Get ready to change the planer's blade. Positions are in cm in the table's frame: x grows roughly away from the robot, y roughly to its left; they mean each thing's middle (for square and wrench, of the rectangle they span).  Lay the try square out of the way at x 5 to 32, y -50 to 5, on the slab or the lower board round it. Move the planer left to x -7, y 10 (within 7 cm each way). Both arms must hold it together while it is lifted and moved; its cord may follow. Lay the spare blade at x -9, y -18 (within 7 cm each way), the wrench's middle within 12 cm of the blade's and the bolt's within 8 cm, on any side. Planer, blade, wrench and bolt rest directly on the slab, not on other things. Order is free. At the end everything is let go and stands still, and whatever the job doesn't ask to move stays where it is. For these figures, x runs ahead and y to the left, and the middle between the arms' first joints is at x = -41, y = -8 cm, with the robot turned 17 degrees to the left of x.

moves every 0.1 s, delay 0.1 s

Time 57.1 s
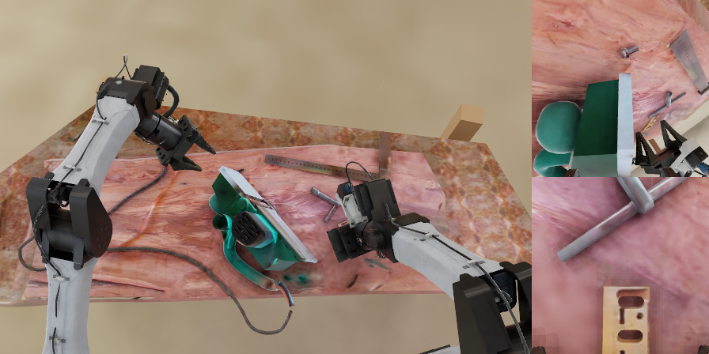C562 R548720330484593532591501541089 L469698363565576494563451560047

R490445510507500501500
R488449507506500501500
R486453503505500500500
R481453500506499499500
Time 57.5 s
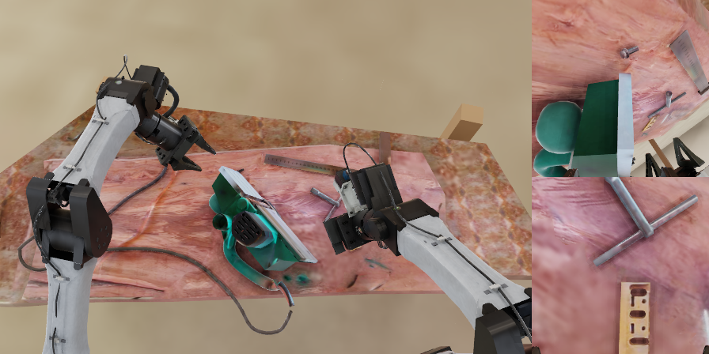C562 R545707330484593533590500543092 L469698363565576494563451560047

R477452500507499499500
R476453499507500498500
R477454498507501498500
R477456496507501498500
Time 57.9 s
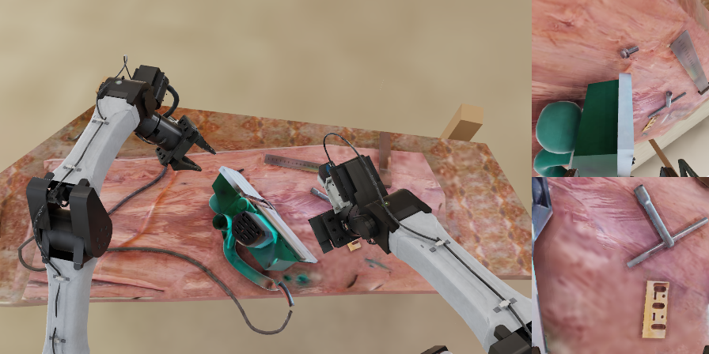C562 R536695327486593534588496547092 L469698363565576494563451560047

R476458495507501498500
R475461493507500497500
R474464492506500496500
R474470490506500495500
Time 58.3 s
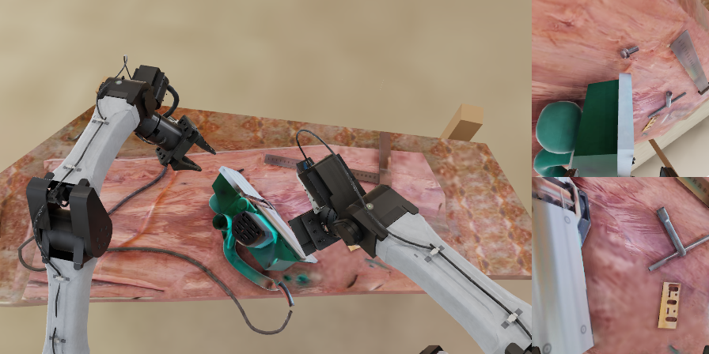C562 R527684323488592538586490550092 L469698363565576494563451560047

R473473489506501494500
R473476488506500493500 L500501501
R472477489507500493500 L501502501
R471482490508499492500 L504505501
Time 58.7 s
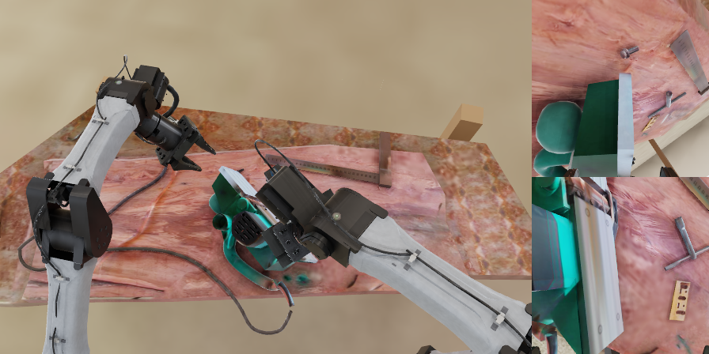C562 R516678317493591540582482554092 L469698363565576494563451560047

R469485491508498491500 L508508501
R468491493509497489500 L510511501
R467495494510496488500 L511511502501501500500
R468502497511495487500 L514512500
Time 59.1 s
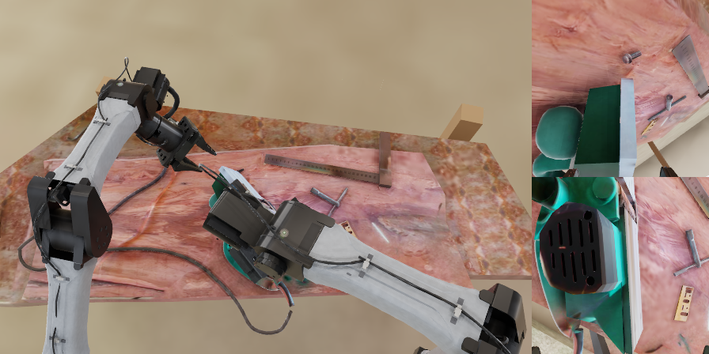C562 R504676311501589545575470559092 L469700363565576494562451561047

R469506500511495487500 L516514499
R479514510509496489500 L516515498
R487519518508497492500 L515516498
R496520523506499495500 L514515498
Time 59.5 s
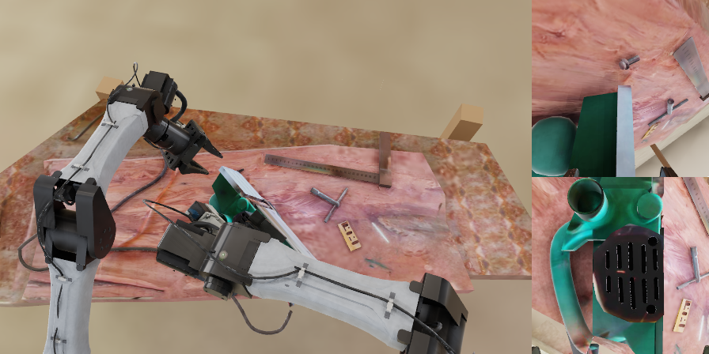C562 R494682310508585552566457561092 L472703363565576495563451560047

R505521522504499495500 L513513498
R512523519502499493500 L511512498
R515518516501500493500 L509508499
R514516514500500493500 L508508500
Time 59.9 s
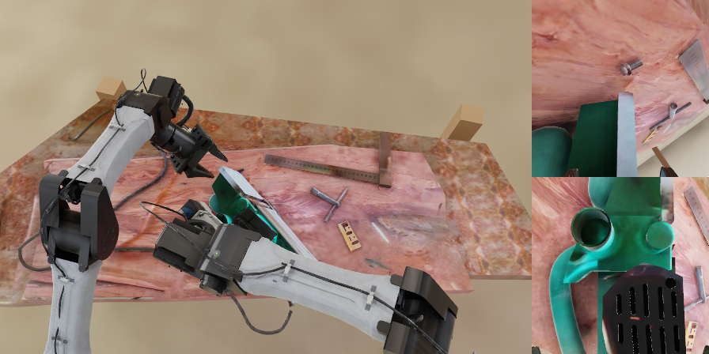C562 R491687314506583555565455560092 L475706363565576494563451561047

R512514513500500495500 L508508500
R512515513500500495500 L508509500
R513515512500500494500 L508510498
R512514510500500494500 L508509499
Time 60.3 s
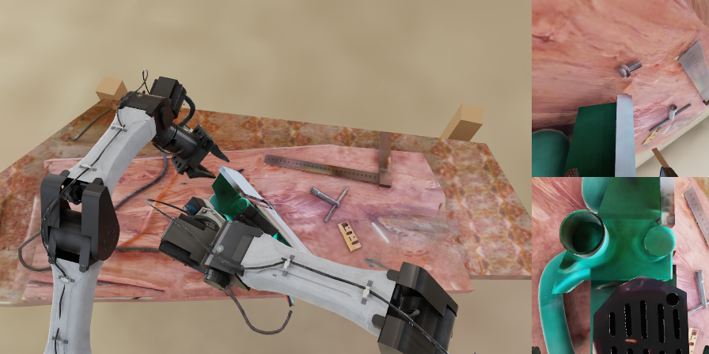C562 R491690317507583556565454560092 L475706363565576495563451561047

R512514510500500495500 L508509499
R512514511500500495500 L508508499
R513513510500500495500 L508509499
R512510508499500495500 L507508499
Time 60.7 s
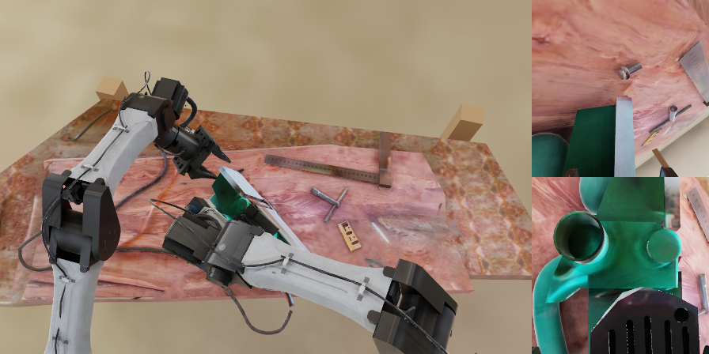C562 R492693319506582556565454560092 L476707363565576495563451561047

R511508506499500495500 L506507500
R510506506499501495500 L506506500
R510506505499501495500 L506506500
R510506506500501496500 L505506500
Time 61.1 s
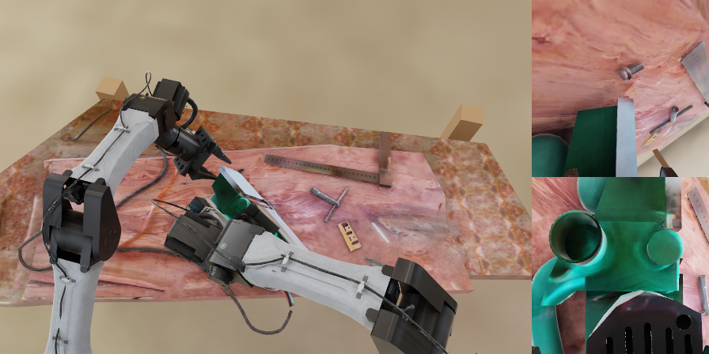C562 R492694319507583556564453561092 L476708363565576494563451561047

R510504506500501496500 L505506500
R509503504500501496500 L503506500
R506503502500500497500 L501505500
R504502501 L500504501
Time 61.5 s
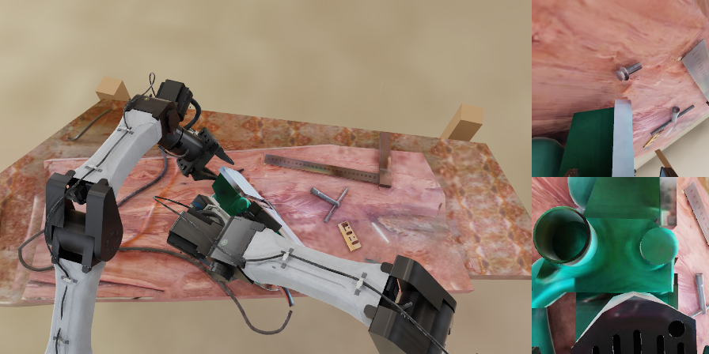C562 R494694321509582556564452560092 L478708363565576494563451560047

R503502500
hold
hold
L500498501
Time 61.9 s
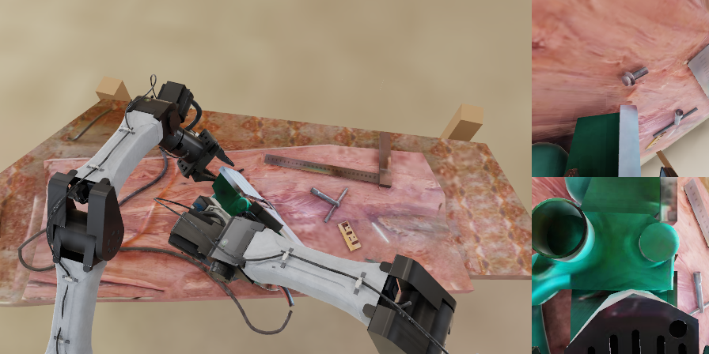C562 R495695321510582556563451561092 L478710363564576493564452560047

L500498501
L500498501
L500498501
L500498501
L500498501
L500498501
R499499500500500500460 L500498501500500500460
R500499500500500500460 L500498501500500500460
R499499500500500500465 L500498501500500500476
R497500498499500501482 L498501499499499500489
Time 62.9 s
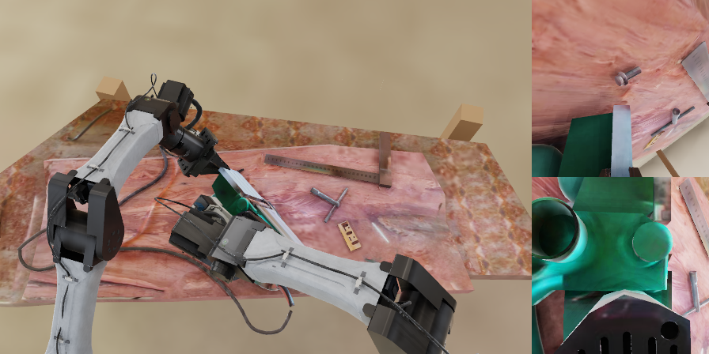C562 R495695321511582557562450560054 L478709363565576494564450559012

R497500498499500501483 L499500500499499500489
R497500498499500501483 L498501499499499500489
R497500498 L498501499
R497500498 L499501499
R498500499 L499501499
R498500499 L499501499
R498500499 L499501499
R498500499 L499501498
R498500500 L499501498
L499501498
L499500498
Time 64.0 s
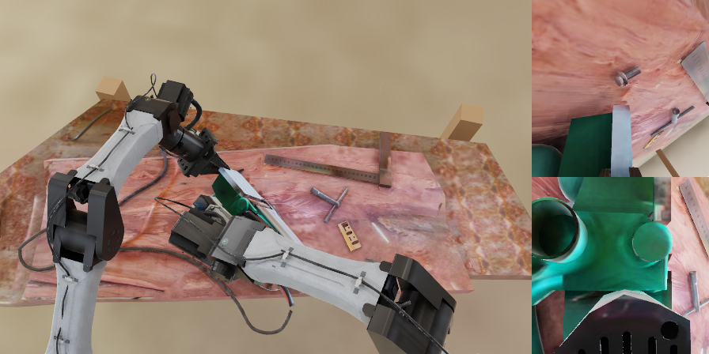C562 R495695321511582557562450560054 L478709363565576494563450559012

L499500498
L499501498
hold
hold
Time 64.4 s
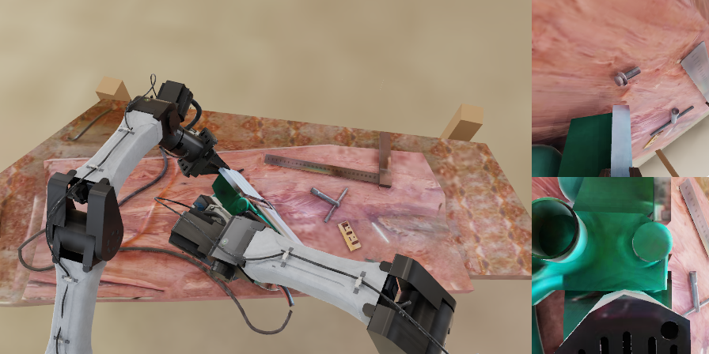C562 R495695321511582557562450560054 L478709363565575494563450559012

R499486500 L499488499
R499472500 L499474499
R498458501 L499462501
R498447503503499503490 L501450503
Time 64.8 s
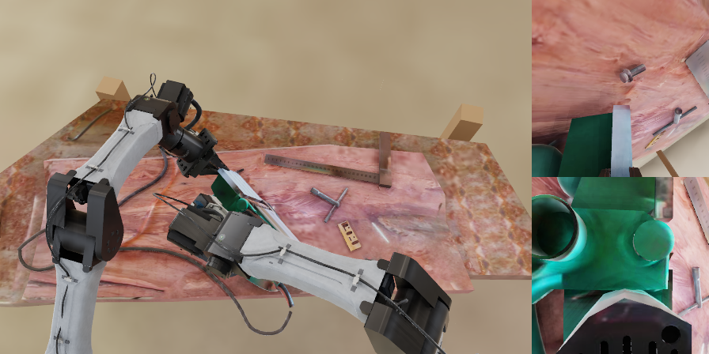C562 R495694320513585552563453561054 L477709362562578492565454560012

R499438508508495502490 L502441507504498495490
R501430514513492500490 L501431512508495491490
R501430519516484498490 L493431512510488489490
R498433521517478499490 L482434509510482488490
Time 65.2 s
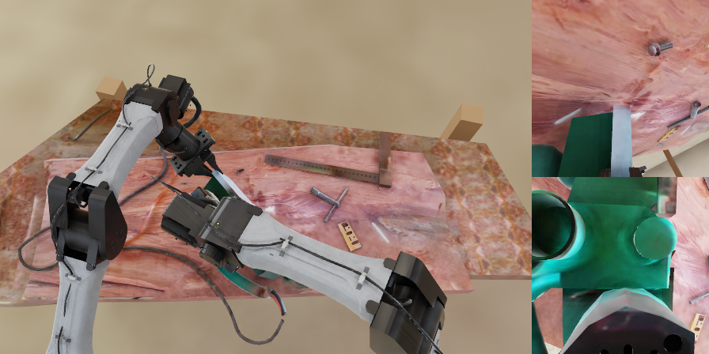C562 R493689317510590542566462565054 L475704358556582486568464563012

R493438521518472500490 L469438504510476490490
R492438520518469502490 L464439501511474491490
R494439519518468503490 L466440497511473491490
R498439516518468503490 L472443494510474490490
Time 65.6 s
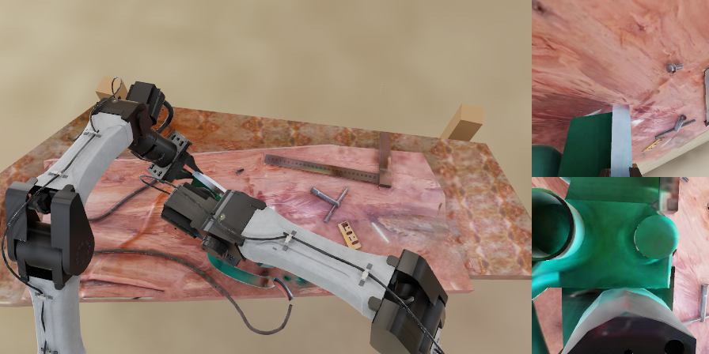C562 R489688320502590543551462577054 L462703356556583502553463577012

R501437514517469504490 L479444491510476489490
R501434514518469505490 L483444490511477488490
R500433515518469507490 L484442491512477488490
R497433516518469508490 L484442492514477488490
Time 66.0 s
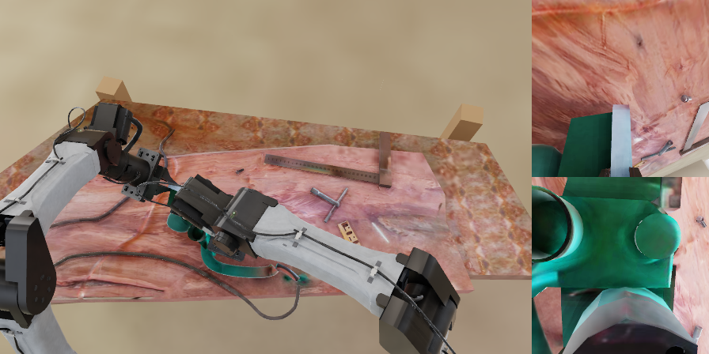C562 R487690322490591540528464589054 L449703348549585517530465589012

R496434516518469508490 L486445493515478488490
R496436516518470509490 L487447494516479489490
R496446514517474510490 L492457498516483489490
R497454513516477511490 L496465503517487490490
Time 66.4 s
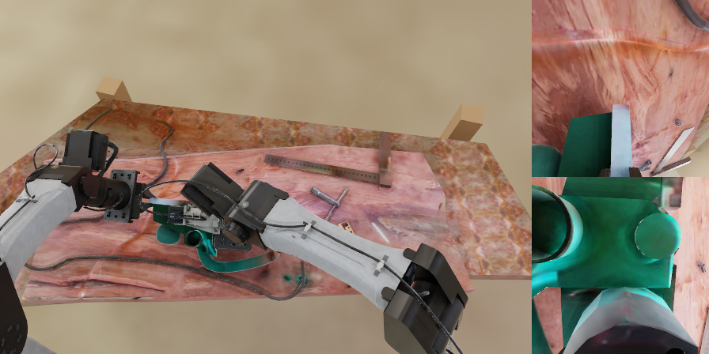C562 R483691325478591535502465594054 L440703339541586530504466594012

R501462511516485511490 L504473511517494490490
R502469510515490511490 L507480516516499491490
R502477508513494509490 L507486518514502492490
R503482507510496507490 L508491516511502493490
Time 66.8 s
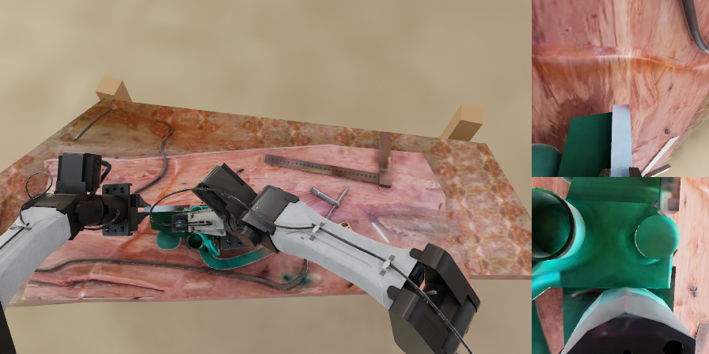C562 R483693326469588536491459591054 L438705336539583540493459591012

R503486506508497506490 L508494515509503494490
R503486505507498505490 L507492514507503495490
R504489504506498505490 L507495513506503496490
R504493504505499504490 L507497513505503496490
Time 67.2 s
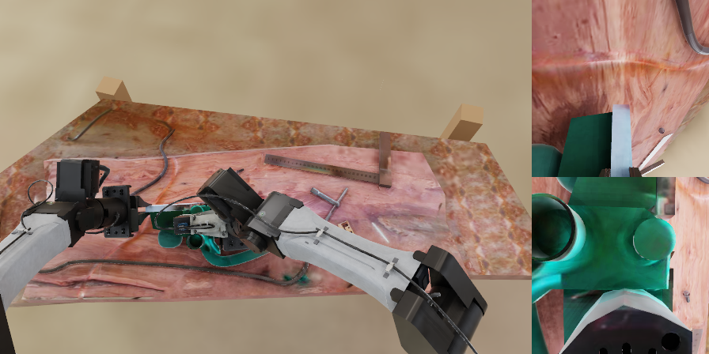C562 R482694327466585539491456589054 L438707337540580544492455589012

R504495504505499503490 L507500512505503496490
R504497504504499503490 L506502512504503497490
R505500503503499503490 L506504511503503497490
R505502503503499502490 L506505510502502498490
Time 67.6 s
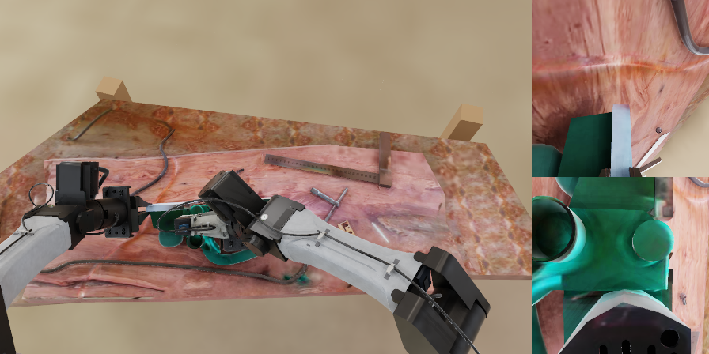C562 R482694328464584541491453588054 L438708338542578546491453588012

R505504502 L506507509502502498490
R505504501 L506506508501502498490
R505503501 L506506507
R506503501 L505505506
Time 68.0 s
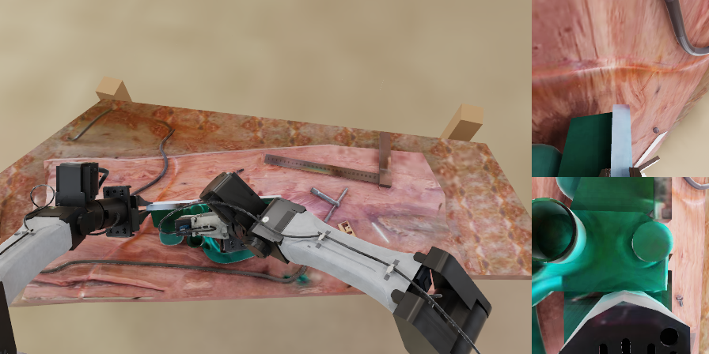C562 R482695328463583542490451587054 L438708339542577548491451587012

R506503500 L505505506
R505503500 L506505506
R505503500 L505505506
R506503501 L505505506
R505502500 L506505506
R505502500 L505504504
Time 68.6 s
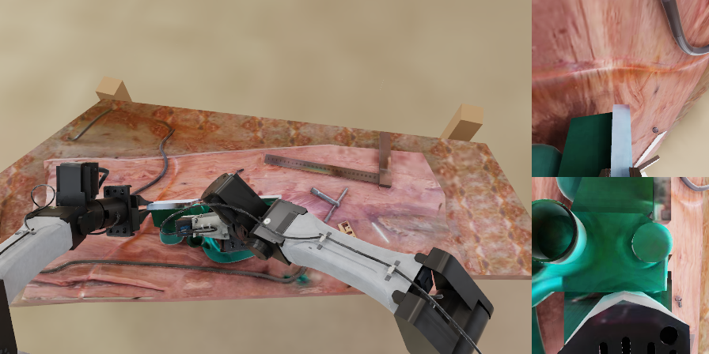C562 R482695328462582543491450586054 L438708340543577548492450586012

R505502500 L505504504
R505501500 L505504504
R505502500 L505504504
R505502500 L505504504
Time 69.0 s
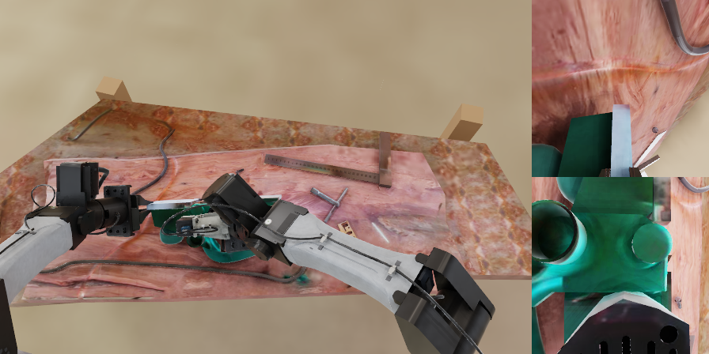C562 R482695328461581543491450586054 L438708340543576548492450586012

R505501500 L505504504
R504502500 L505504504
R504501500 L505504504
R504501500 L505504504
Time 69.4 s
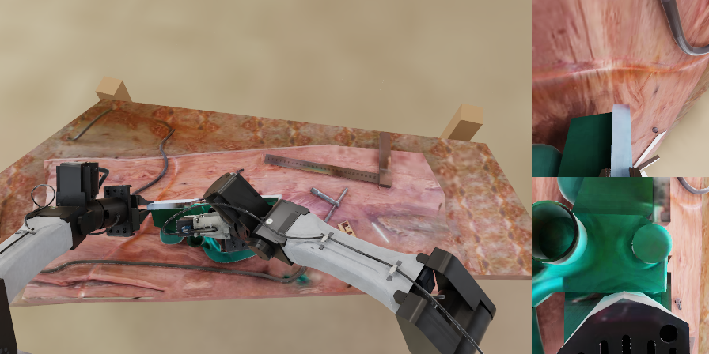C562 R482695328460581543491450586054 L438708340543576548491450586012

R503501500 L505504504
R503500501 L505504504
R503500501 L505504504
R503500501 L505504504
R502500501 L505504504
R503500501 L505504504
R503500501 L505504504
R502500501 L505504504
R502500500 L505504504
R502500501 L505504504
R502500501 L505504504
R502500500500501500539 L505503504499501499535
R503500500500501500539 L504503503499501499535
R499497501501501500525 L502499503500502500523
R489489500503499503500 L499489503504504501500
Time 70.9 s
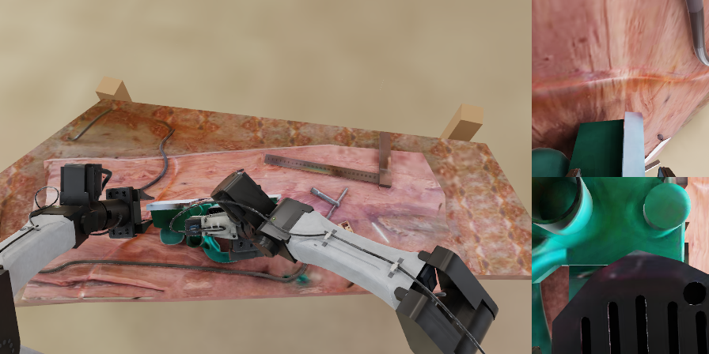C562 R486698329464584541491454588091 L439711339543578545489455589045

R489487499503498503500 L487481498505504501500
R492486500503499502500 L476474492505504501500
R499478499503499502500 L469463493509506502500
R505470497503499502500 L467457495512509503500
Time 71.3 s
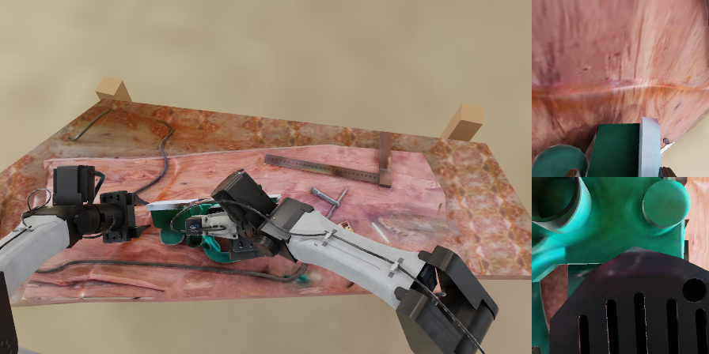C562 R486698328465585540492454589091 L434711335543580541486461591045

R508462497504499503500 L476455510517517506500
R509461498504498504500 L483453524521524509500
R511464498504498503500 L493456535524529511500
R513466499503498502500 L499466536523531511500
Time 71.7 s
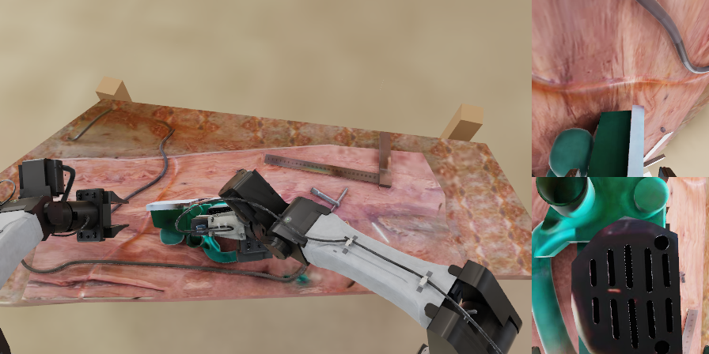C562 R491689326464584541492454588091 L427703335545580541495457590045

R514467499503498501500 L503475533520531511500
R513467499503498502500 L506477532520531512500
R513467500504499503500 L508478530521530512500
R515467499504501503500 L511479527521531512500
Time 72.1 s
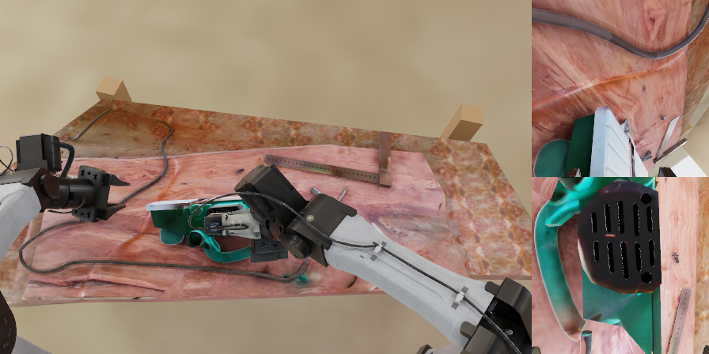C562 R498682323465584541493454589091 L426700344548579539520447583045

R519472499503503503500 L515483521520531512500
R522477498503504502500 L516485518520531511500
R525485498503506501500 L517487515520531511500
R528493496501508500500 L517487515520531511500
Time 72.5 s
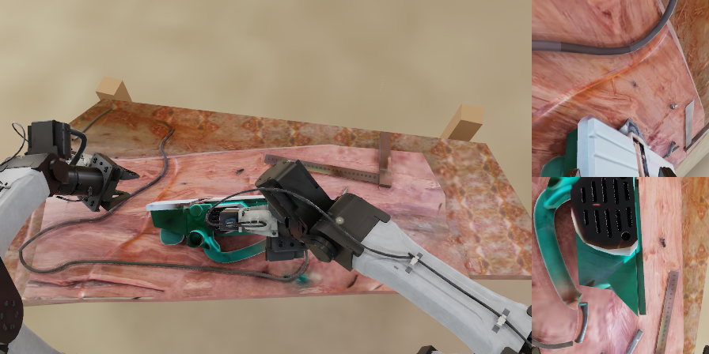C562 R505674322464582544497452588091 L430700348550579535544442569045

R531502494500510499500 L517487515520531511500
R532506495500511498500 L517487515520531511500
R533505495500512498500 L516488515520531512500
R534504496500512498500 L516488515520531512500
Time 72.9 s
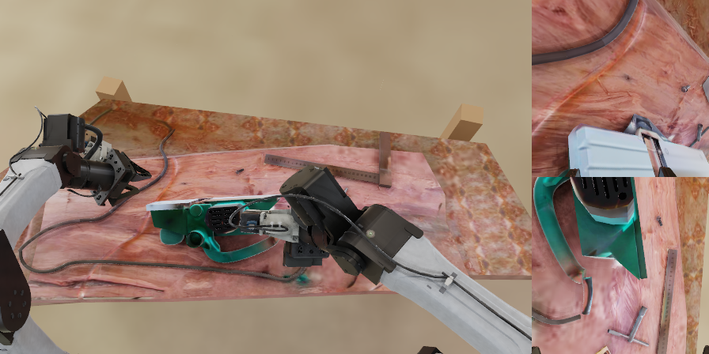C562 R514672319467582547505452588091 L435701350552580531563440549045

R534503496500513498500 L515489515520531512500
R534503496500513498500 L514489515520531512500
R534503496500513498500 L514489516520530512500
R534504497501514498500 L514489516520530512500
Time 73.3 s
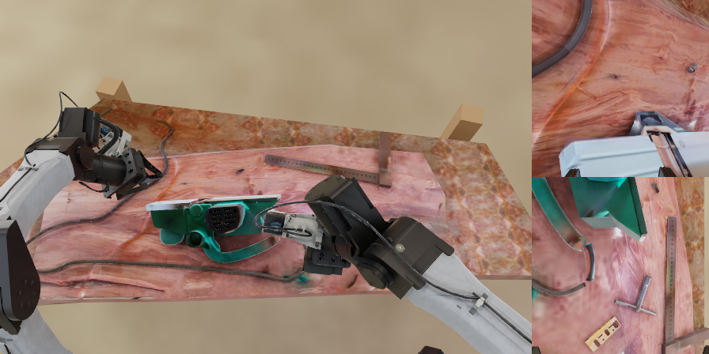C562 R524672317472582550515453587092 L440702352552581526578442525045

R533504497501514497500 L515490516520530512500
R534504496500515497500 L515490515520531512500
R534503496500515497500 L515490515519531511500
R534502496500514498500 L514490515519531511500
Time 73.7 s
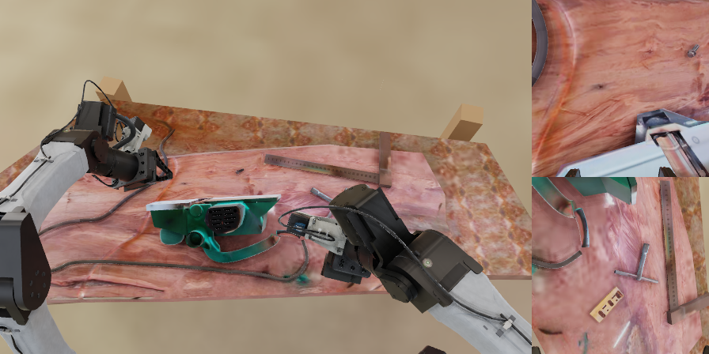C562 R535672314480582553527453584091 L445703354550584522586449499045

R534502496500513498500 L516491517520531511500
R534503496500512497500 L517491517520531511500
R533504496500511497500 L521492517519531511500
R533504495500511497500 L523493517519530511500
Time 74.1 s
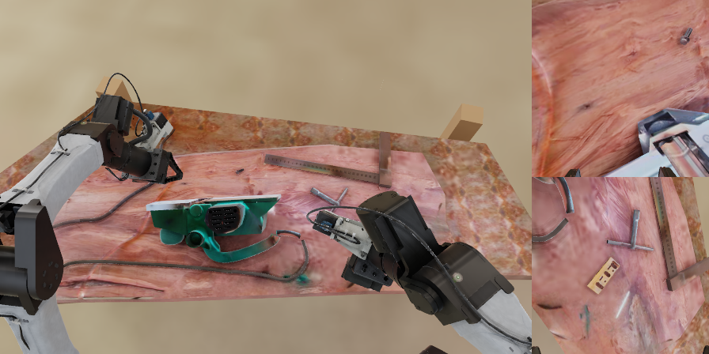C562 R545671312487582555538453580091 L450705357548586519586458472045

R533504495500510497500 L527495518519530511500
R532503495500509497500 L529496518518530511500
R532504494499507497500 L531496519518530510500
R531504493498505496500 L531496519518530510500
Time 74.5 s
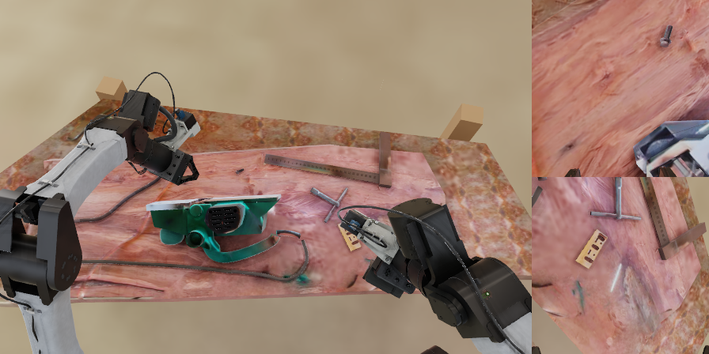C562 R556670310494581558548452573092 L459708360544588517580471447045

R527504494498504496500 L529495518518529509500
R521505495498502497500 L525494517516526509500
R517506495497500498500 L521493515515523507500
R509507497497498498500 L514491513512517505500
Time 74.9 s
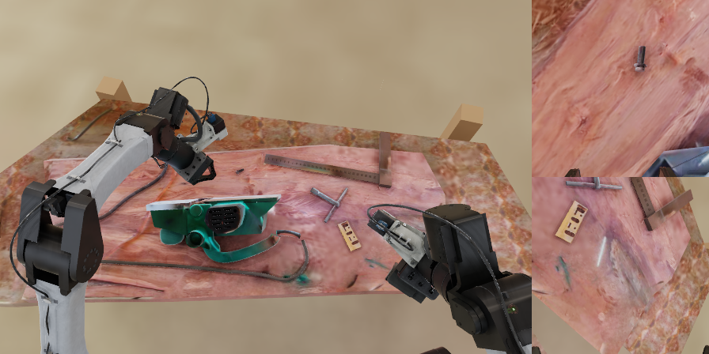C562 R567670308501581559555450567092 L467711364540590516567483428045

R506506498497497498500 L512490512511515504500
R506506498497498498500 L512489513511514503500
R507506498497499498500 L512489512510514503500
R506506498497498498500 L513489511509514503500
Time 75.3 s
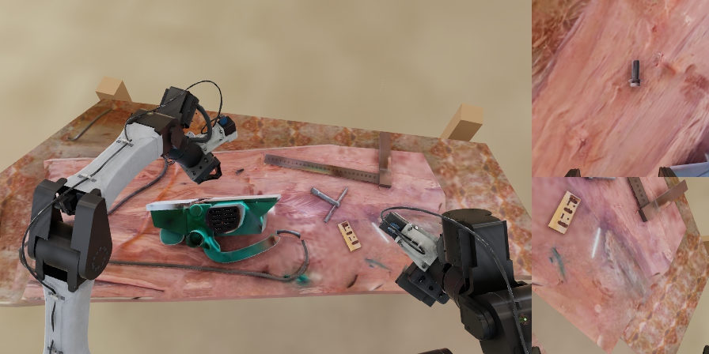C562 R570669307502580560556450566092 L470712365538591516561489421045

R506506498497498498500 L513489510509514503500
R506506498497498498500 L513489511510514503500
R506506498497498498500 L513489510509513502500
R504506498497498499500 L510489509508511502500
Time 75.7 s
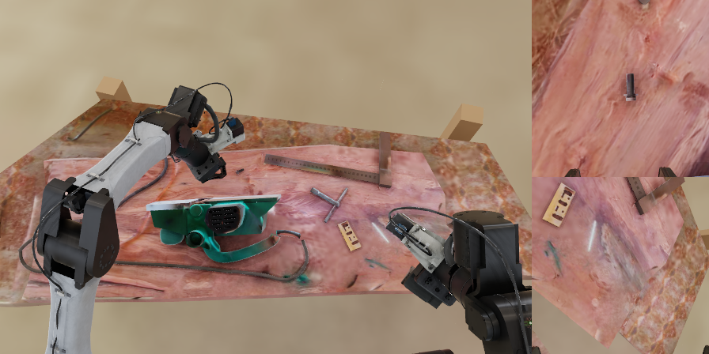C562 R573669306504580560557449565092 L473713367536592516555493417045

R501506499497497499500 L507488508507510501500
R499506500497497499500 L505487507507508500500
R498506500497497499500 L505487507507508500500
R499506500497498499500 L505487507506507500500
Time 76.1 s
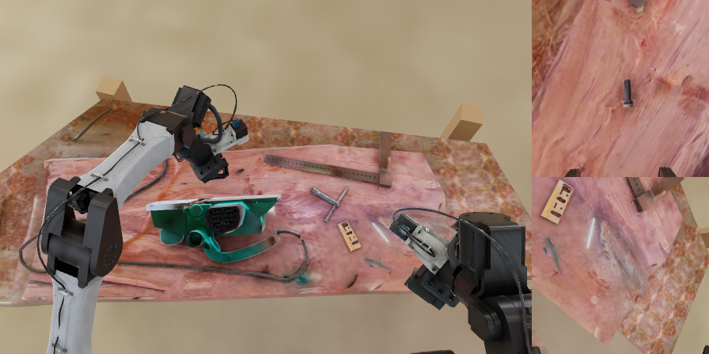C562 R574669306504580560557449565092 L474713367535592516553495415045

R499506500497498499500 L505487507506507500500
R499505501497498499500 L505488506506506500500
R499504501498498499500 L503493503504505500500
R500503501 L502496501502503500500
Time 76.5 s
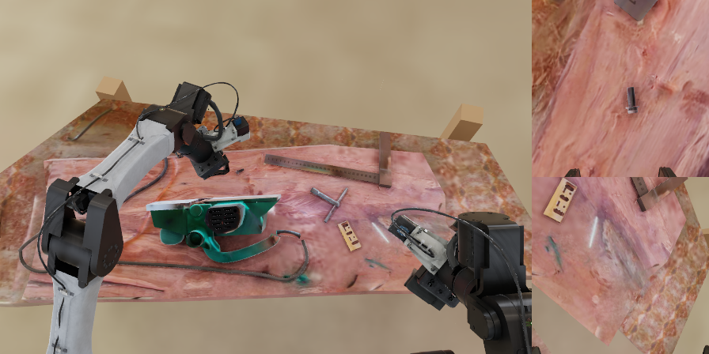C562 R573670306503581558556450566092 L475711368536591518549498413045

L501496502
L500496502
hold
hold
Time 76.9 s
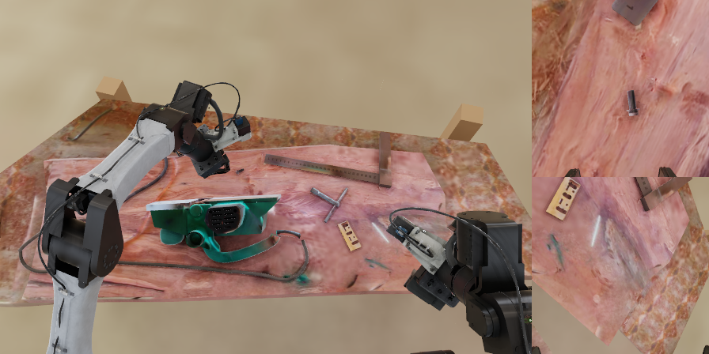C562 R573670306503582558555450567092 L475710369536591519547500412045

hold
L506507500500497499500
L512515501500495499500
L516522500499493500500
L514531494495492501500
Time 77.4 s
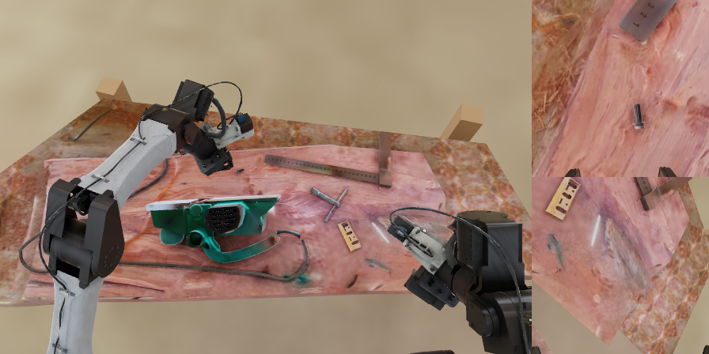C562 R573670306503582558555450567092 L478710371538589524548503412045

L508534493494492502500
L503534494494493502500
L500530495495494502500
L499527495495495502500
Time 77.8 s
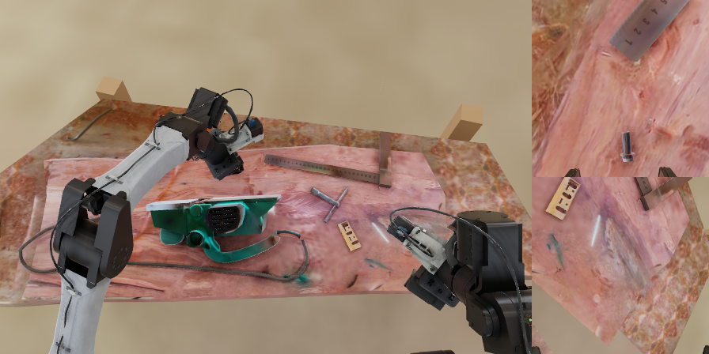C562 R573670306503582558555450567092 L483714371537590525551502414045

L498524494495496502500
L498524494495496502500
L498524495496497501500
L499525495496497501500
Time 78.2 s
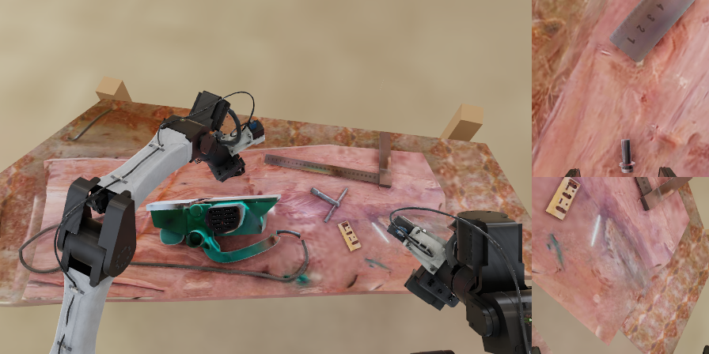C562 R573670306503582558555450567092 L483717371536590524553502415045

L499526494496497501500
L498525493496498502500
L498522492495498502500
L497519493496498502500
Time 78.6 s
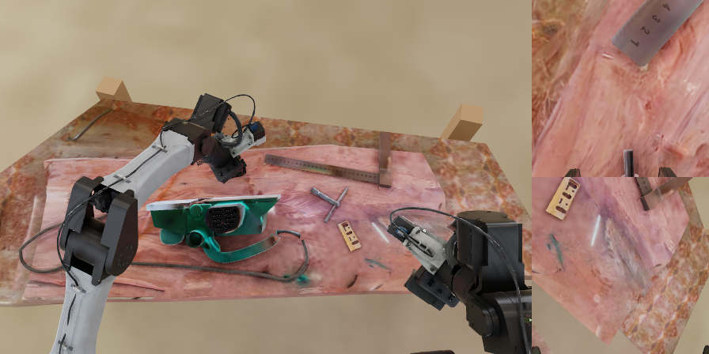C562 R573670306503582558555450567092 L484720372537590525553502415045

L497517493496498502500
L497516493496498502500
L497516493496498501500
L497514494496498501500
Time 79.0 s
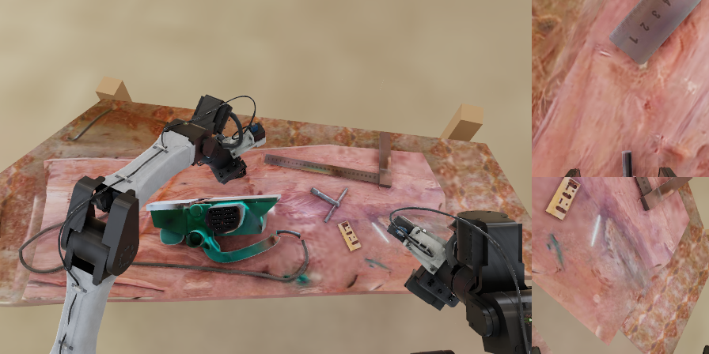C562 R573670306503582558555450567092 L484721371536590524553501415045

L498510496498498501500
L499504499
L498504498
L498504497
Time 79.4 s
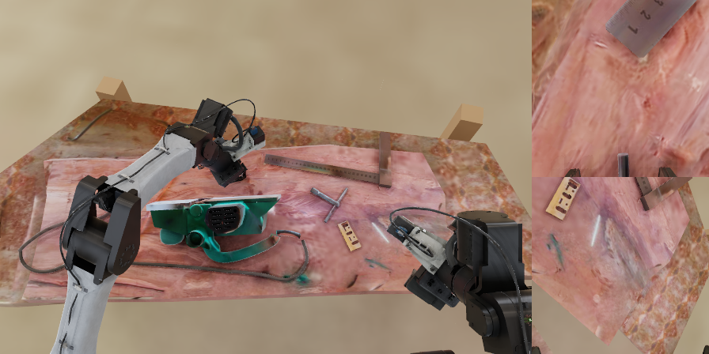C562 R573670306503582558555450567092 L483723371536590523554500416045

L498504497
L498504497
L498503497
L498504497
L498503497
L498503497
L498503497
L498506497499500501460
L498509497499500501460
L497509496498500501477
